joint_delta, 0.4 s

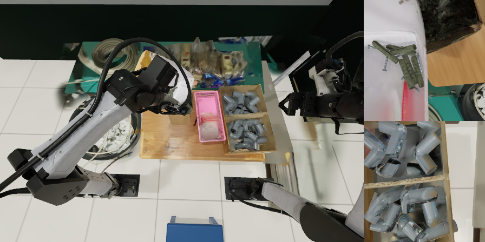R joints -14 78 100 -85 -7 -11, 275 -356 315, 47 1 -88, -1 -100 -1, 92. L joints -40 98 101 -69 -15 80, 337 92 242, 48 -4 -88, -79 42 -45, 3. Camera 59 -1 724, 35 2 -94, 3 -100 -1

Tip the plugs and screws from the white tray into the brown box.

L489589513575293588499
